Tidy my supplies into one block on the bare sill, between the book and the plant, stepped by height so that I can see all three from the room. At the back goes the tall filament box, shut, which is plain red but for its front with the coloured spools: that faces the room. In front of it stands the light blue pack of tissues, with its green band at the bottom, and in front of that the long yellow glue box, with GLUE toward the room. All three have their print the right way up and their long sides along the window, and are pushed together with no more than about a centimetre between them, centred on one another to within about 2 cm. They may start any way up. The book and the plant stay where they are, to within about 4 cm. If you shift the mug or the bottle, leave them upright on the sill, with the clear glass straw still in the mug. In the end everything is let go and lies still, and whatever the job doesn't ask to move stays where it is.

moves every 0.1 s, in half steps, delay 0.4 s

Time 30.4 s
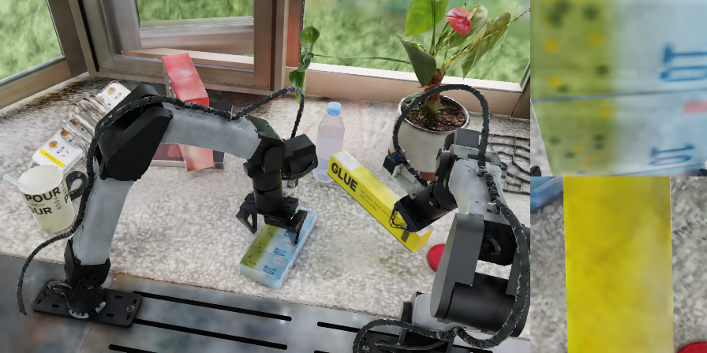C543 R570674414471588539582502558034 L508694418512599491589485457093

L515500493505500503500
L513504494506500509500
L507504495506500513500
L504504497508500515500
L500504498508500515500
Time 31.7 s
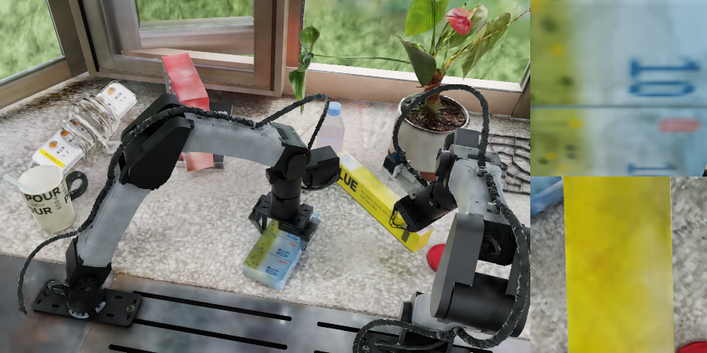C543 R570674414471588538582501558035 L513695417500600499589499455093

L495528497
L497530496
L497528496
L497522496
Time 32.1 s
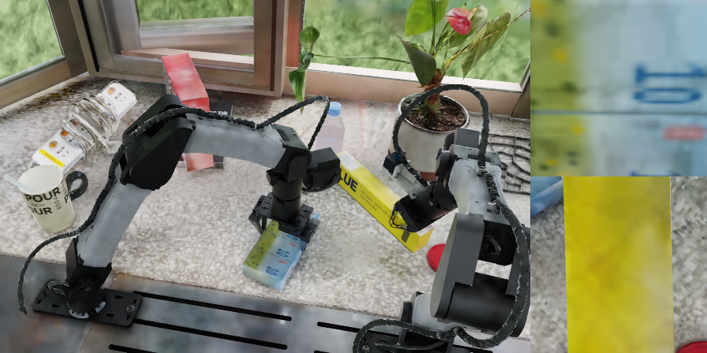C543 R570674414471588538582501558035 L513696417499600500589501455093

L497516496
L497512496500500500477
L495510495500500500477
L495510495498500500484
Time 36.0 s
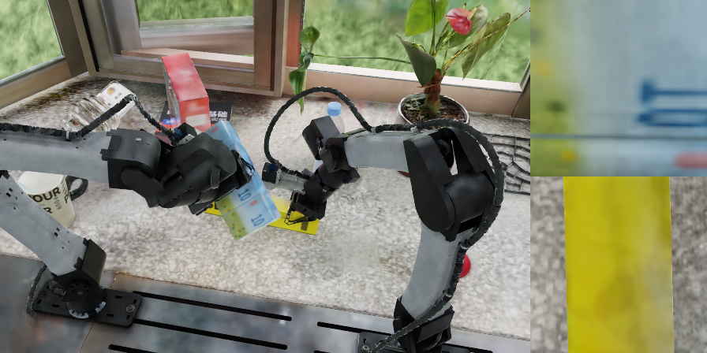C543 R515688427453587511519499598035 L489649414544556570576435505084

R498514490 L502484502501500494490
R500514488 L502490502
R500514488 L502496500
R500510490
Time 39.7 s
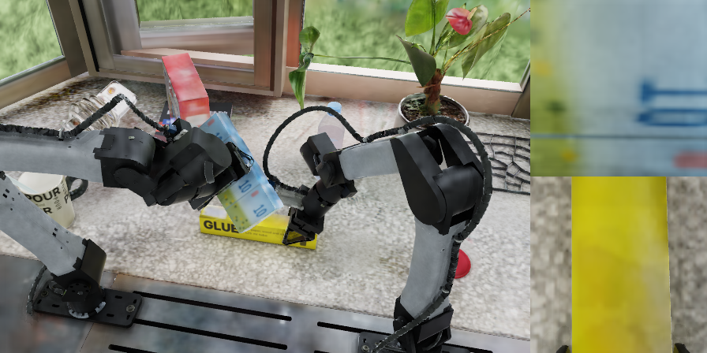C543 R516696423452588505517503599062 L489645414547551572571429505084

R520374436485530543500
R505378428478538554500
R489392423471540561500
R481398422468542566500
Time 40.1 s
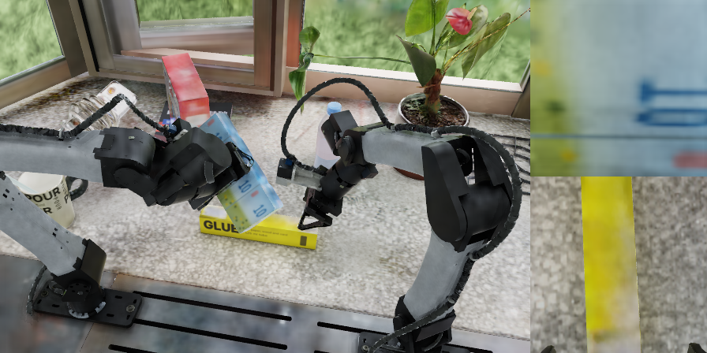C543 R524680424451586510521500598078 L489645414547551572571429505084

R466402430468540564500
R457404438470538564500
R448410454471536559500
R443418461472532555500
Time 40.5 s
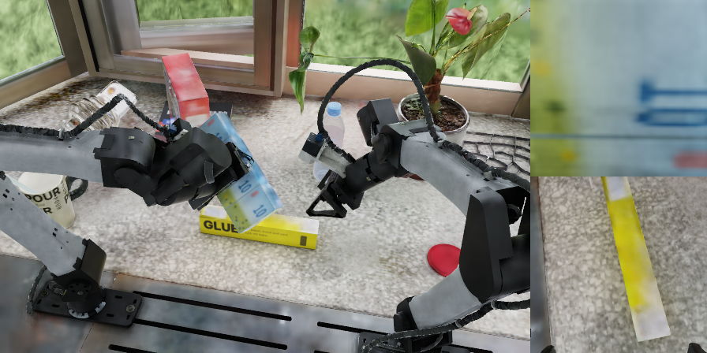C543 R527661414434573518537511592078 L489645414547551572571429505084

R450428478477528546500
R458438491482526539500
R477456510488524526500
R489470520495520517500
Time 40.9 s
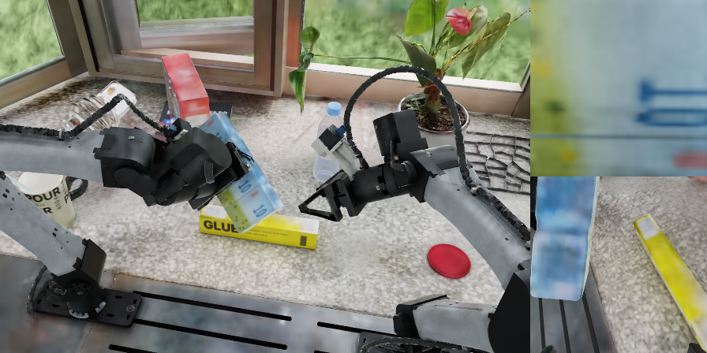C543 R522649402420555523547534581078 L489645414547551572571429505084

R496476525502516510500
R498480523505510507500
R499484520507508505500
R499486518507506503500
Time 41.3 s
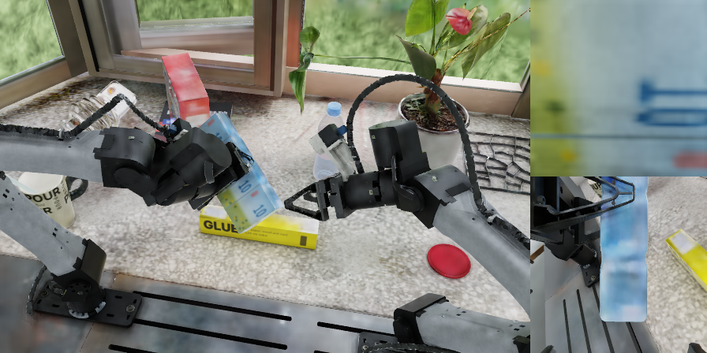C543 R516642396414544524546550573078 L489645414547551572571429505084

R498488514507504503500
R500492510504502501500
R499492506
R500496502
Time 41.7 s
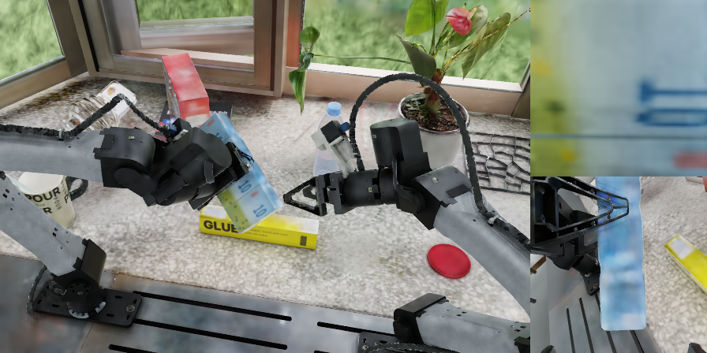C543 R516641398413542527548552571078 L489645414547551572571429505084

R500496502
hold
hold
hold
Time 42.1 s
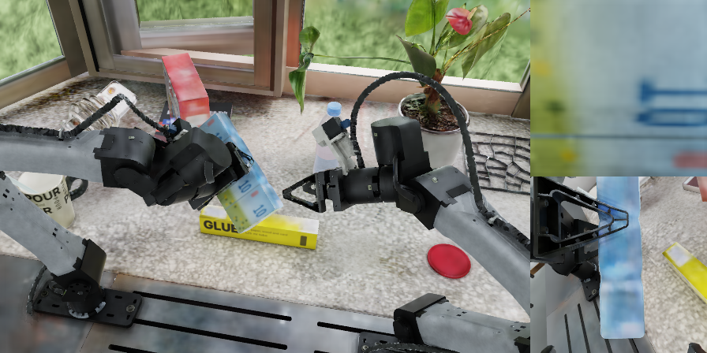C543 R515640399413540529548551571078 L489645414547551572571429505084

hold
hold
R500496498
R500496498
R500496498
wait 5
R485510505
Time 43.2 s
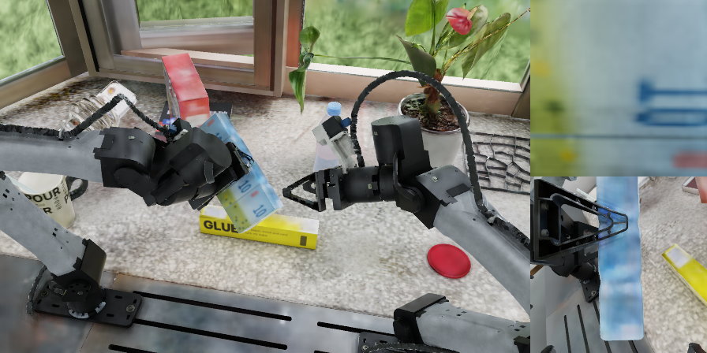C543 R515639399413540530548551571078 L489645414547551572571429505084

R467520509500502500500
R450528518
R441536526
R447536533498508500500
R451530534500510502500
R458524531503508504500
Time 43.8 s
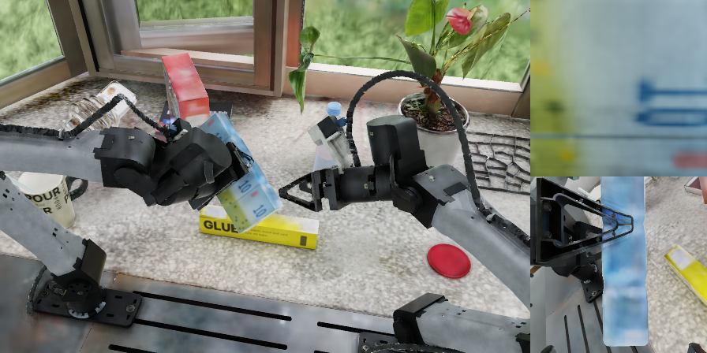C543 R513640399413540528547550573078 L489645414547551572571429505084

R463516524503508506500
R477512518503506504500
R488510512501506504500
R497510509
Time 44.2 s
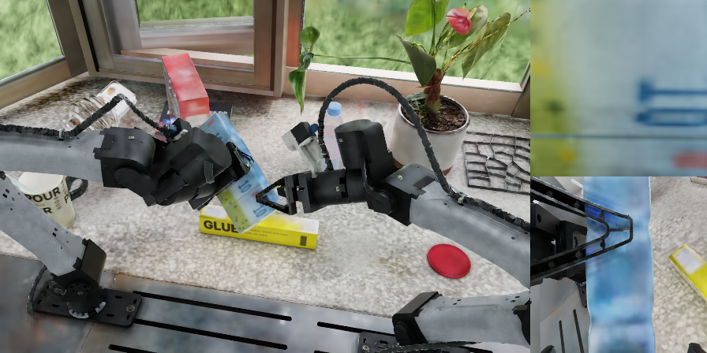C543 R504646402414543527548551571078 L489645414547551572571429505084

R499510504
R498514502498502500460
R500516500498502500460
R500514500498502500460
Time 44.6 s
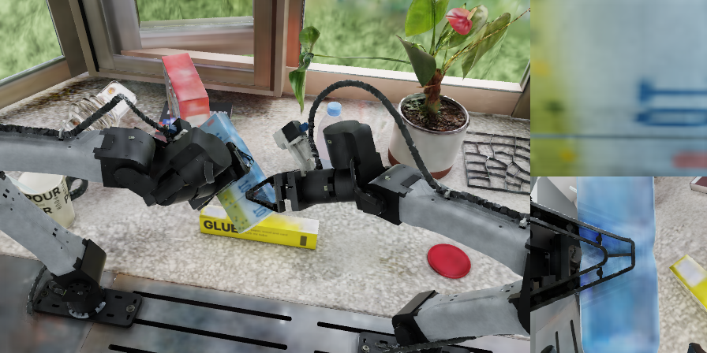C543 R500646405414541529549550571078 L489645414547551572571429505084

R500510500498502498478
R502510500498502498485
R502508500497502496489 L502498502
R502508500497502496489 L502498502
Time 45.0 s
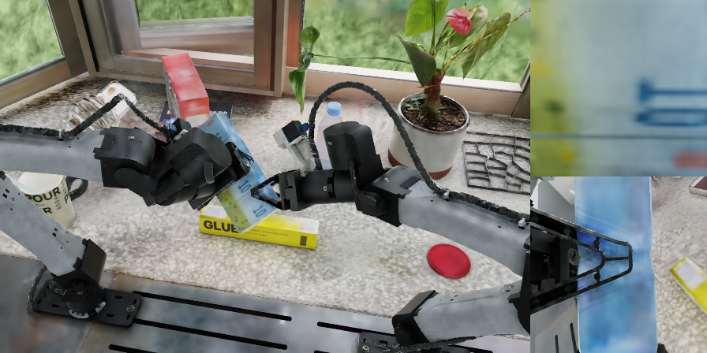C543 R500646405413540530548551571037 L489645414546552572571430505084

R502508500497500496489 L504496499
R502508500 L504496499
R502508500 L504496499
R502508500 L502496502
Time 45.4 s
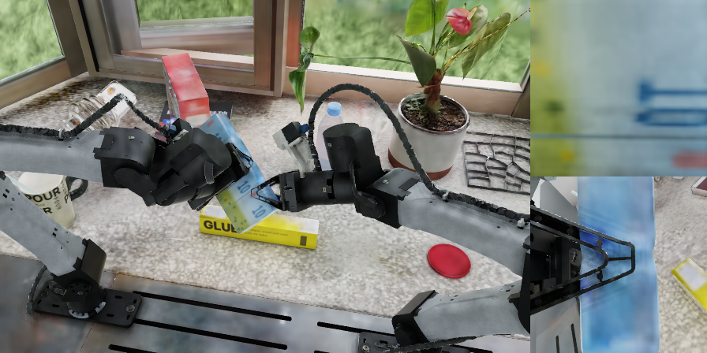C543 R499647405413539530548551571030 L488645414546552572571430505084

R502508500 L504498499
R502508500 L504498499
R502508500 L504496499
R502508500 L502498502
R502508500 L502498502
R502506500 L504498499
R502506500 L504498499
R502506500 L502498500
R502506500
R502506500
R500504498 L502496502502498500514
R500504498 L502496502502498500510
R500504500 L502496502502498498506
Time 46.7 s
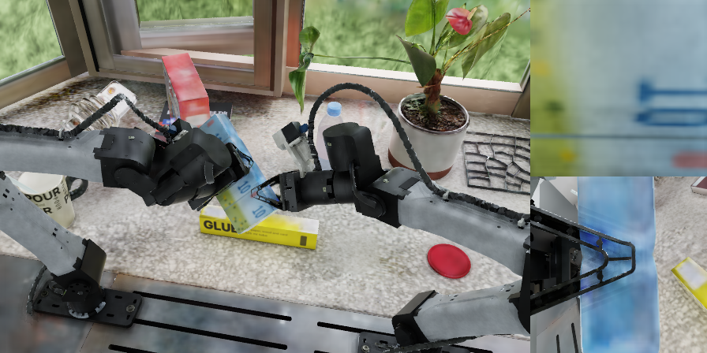C543 R499647405413540530548551571030 L489646414546552572571430505084

L498496502
L498494502
L498494502
L498494502
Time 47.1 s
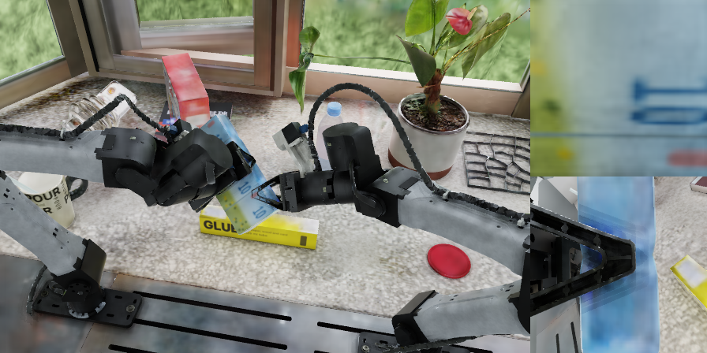C543 R500647405414541530548551571030 L489646414546552572572430505093

L498494502
L492488491
L487482480
L474470464
L466460451
R505504505 L455444451498502498500
R508508511500508498490 L448438454496502501500
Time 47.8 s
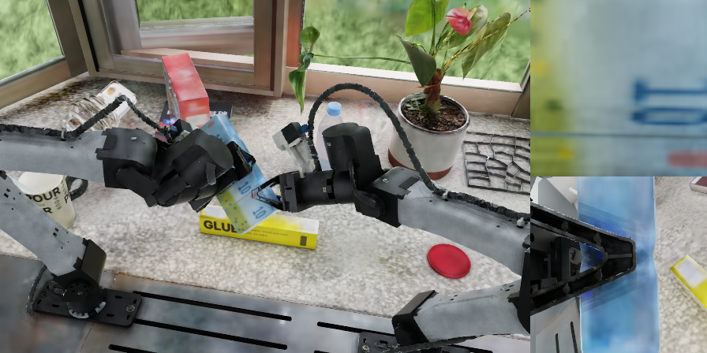C543 R499647404413541529548551571030 L489646414545551573571430505093

R517530519505500481490 L441428510490496512500
R527554528510490464490 L435420561487490522500
R530534534524468460490 L423458614485484547500
R525490541539450465490 L432504618479494570500
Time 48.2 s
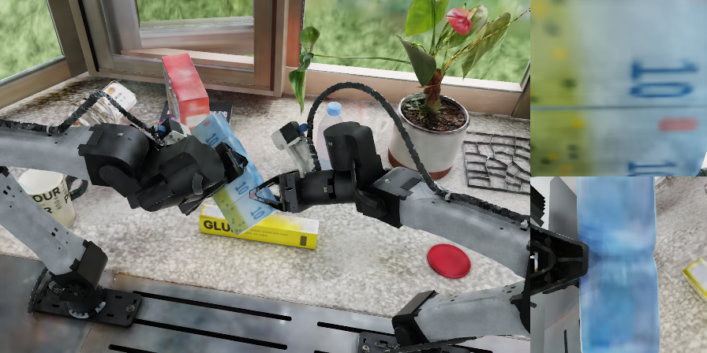C543 R498644402411538526543552574030 L485639407547551572571430503093

R516460550546438472490 L451546609470504580500
R514466548544432473490 L468572604464512579500
R517474552536432472490 L470596602457518574500
R516478558532436474490 L468602602454518566500
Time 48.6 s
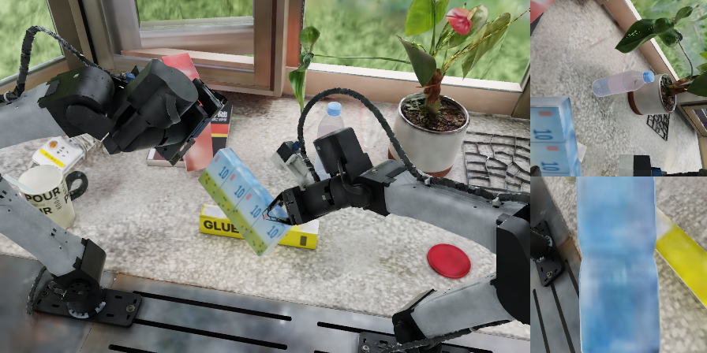C543 R506663408427564522558542570030 L476616420541547578562423514093

R516474572533438476490 L466596603454520556500
R515476581533442476490 L472600604454520552500
R500472609538452486490 L472606604451520548500
R484468636544462495490 L470608604452520544500
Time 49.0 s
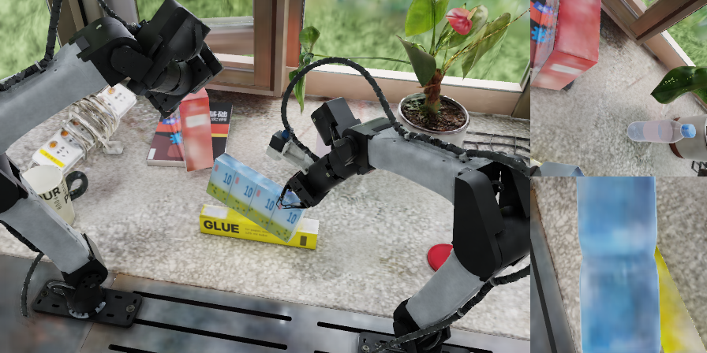C543 R512666418440579512546522586030 L470616445518562577578443527093

R473490618537474506490 L468608600453518538500
R466508593530482511490 L465608599455518536500
R469526544521488515490 L470600578458518529500
R469530521517490517490 L475596557461518525500
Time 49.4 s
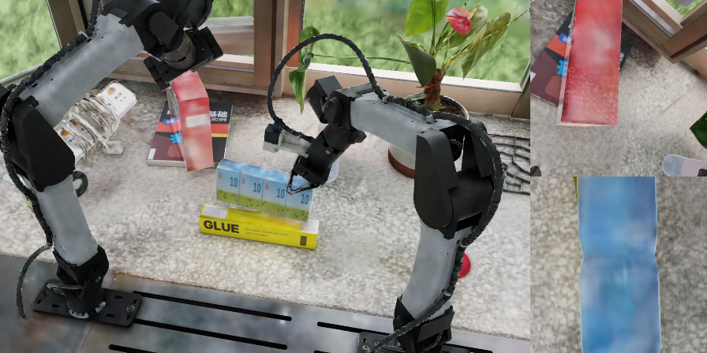C543 R517668432454588506527508596030 L465622469504572570587463533093

R474530500509492517490 L484584513462516518500
R476526492505492515490 L493568485466514514500
R471500507509494519490 L499560468467510509500
R468484515511494518490 L498560466469508507500
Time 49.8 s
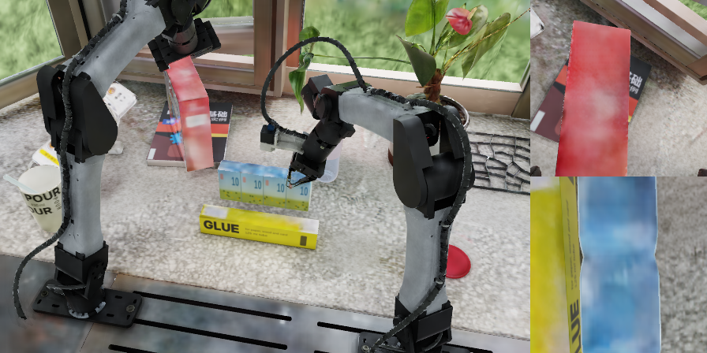C543 R517676441458590507520502598030 L459630491495576564591477534093

R474480512511496516490 L499564468469508507500
R474480512511496516490 L499566468469508507500
R474480512508496515490 L499564470471506507500
R476478512508496515490 L496556474475504506500
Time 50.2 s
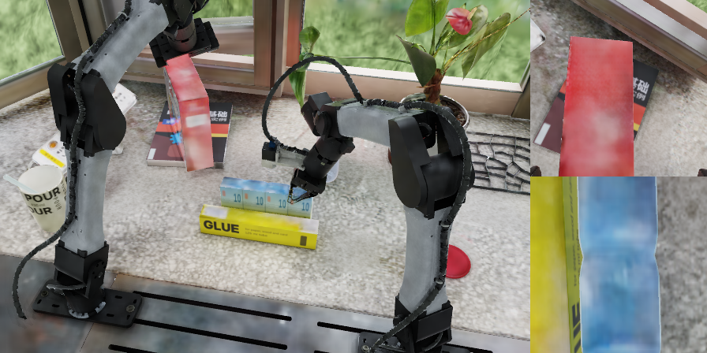C543 R518684439458591504519504598030 L458631495493577563593482532093

R477478510508498515490 L495538481483502505500
R477478510508498515490 L496516488490500502500
R479478507506498513490 L495500495
R483478505506498509490 L496494501
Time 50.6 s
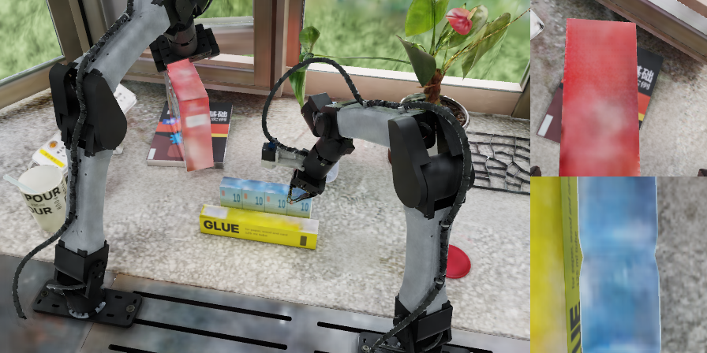C543 R517684439458590505519503598030 L458636493494582557594485531093

R488480504503498508490 L496492503
R492482503 L499490504
R499484504 L501490506
R501486506 L501490506
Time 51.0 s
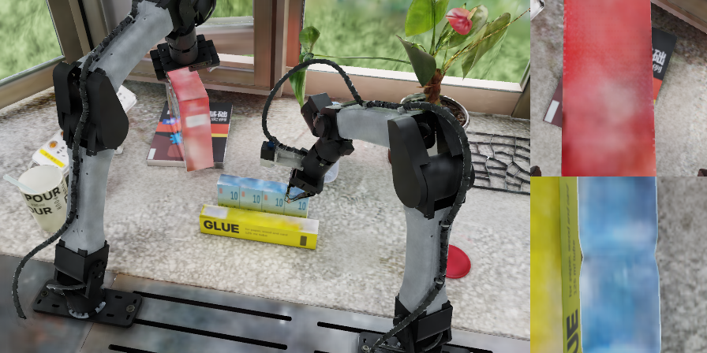C543 R516684440454589506518502598030 L458640490493586551595489531093

R501488506 L501494504
R501492504
R502496502
hold
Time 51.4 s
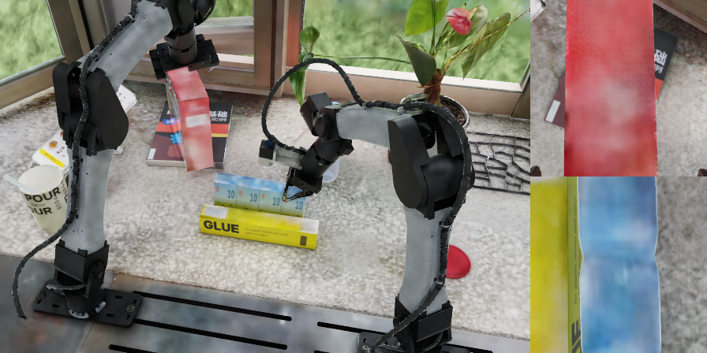C543 R514683439452588506517502599031 L458640490493585551594489531093

hold
hold
R501506494
R502508489
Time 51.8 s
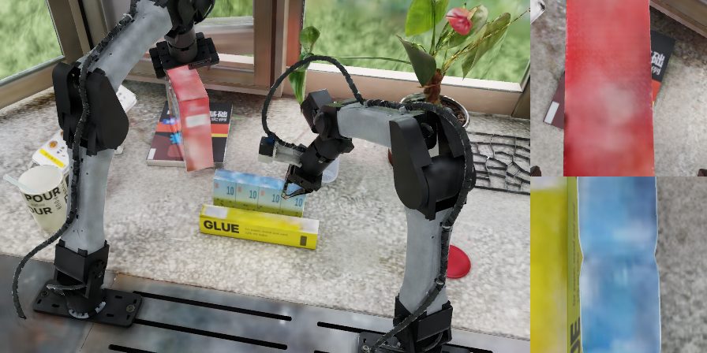C543 R514681440451587507517501599031 L458639490493585552594489531093

R502510489
R504514485
R503522481
R503524483
R501522484
R499522484
R500520486
R500522488
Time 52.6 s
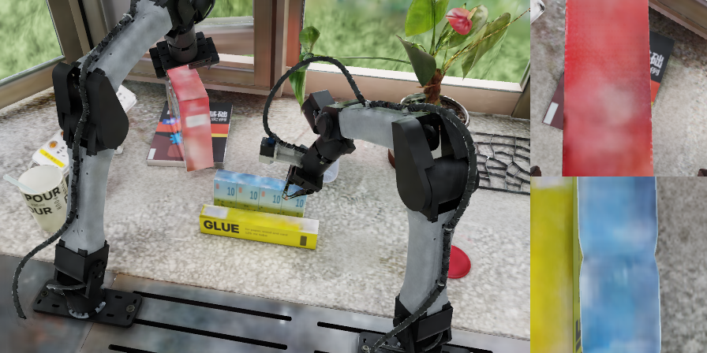C543 R514681439451587507517501599031 L458639491494585552594488531093

R501524494
R501526494
R501526496
R501528496
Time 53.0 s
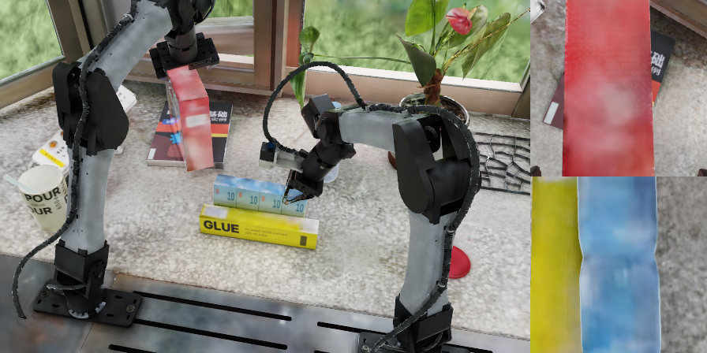C543 R514682437451587507517501599031 L458639491493585552594488531093

R501530496
R501534494
R503536493
R501538494
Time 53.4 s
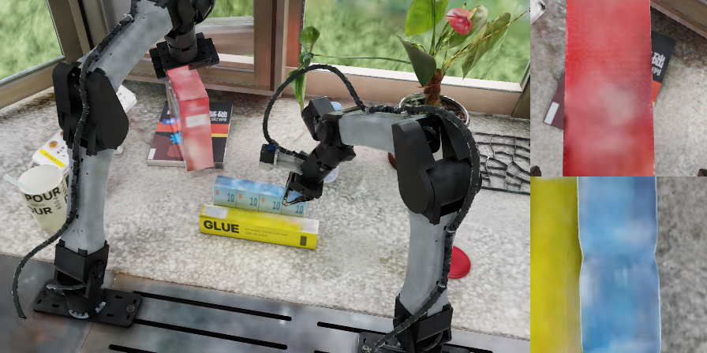C543 R514683437451587508517501599031 L458639491493585552594489531093

R503540493
R500500500500500500490
R500500500
hold
